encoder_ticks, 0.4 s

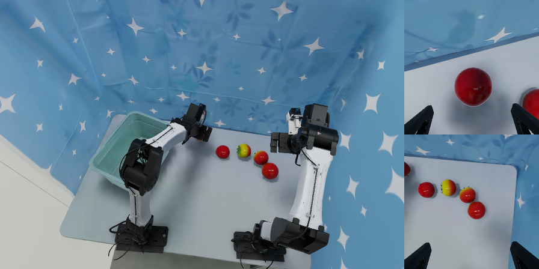R joints -13 76 97 -84 -6 -12, 273 -277 299, 46 1 -89, -1 -100 -1, 95. L joints -23 108 80 -25 -2 -2, 454 40 106, 56 -21 -80, -35 -94 0, 95. Camera -170 13 971, 57 1 -82, 6 -100 3
1896,2914,3149,1096,1975,1916,95,1782,3282,2954,1767,2030,2020,95

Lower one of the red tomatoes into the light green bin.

1896,2914,3149,1096,1975,1916,95,1780,3382,2944,1875,2028,2018,95
